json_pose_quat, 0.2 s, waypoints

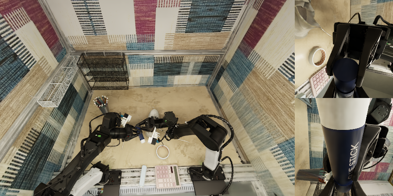R 224 93 216, -14 98 10, -13 -12 98, 24. L 184 89 212, 16 -90 -41, -1 -42 91, 24. Camera -116 47 879, 64 -2 -77, -4 -100 -1
{"right": {"position": [0.224, 0.093, 0.216], "rotation": [0.001, -0.097, 0.664, 0.742], "gripper": 0.024}, "left": {"position": [0.184, 0.089, 0.212], "rotation": [0.537, 0.840, 0.039, 0.068], "gripper": 0.024}}

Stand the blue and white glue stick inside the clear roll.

{"right": {"position": [0.294, 0.077, 0.232], "rotation": [0.104, 0.005, 0.654, 0.749], "gripper": 0.013}, "left": {"position": [0.134, 0.081, 0.198], "rotation": [0.551, 0.832, 0.021, -0.057], "gripper": 0.013}}
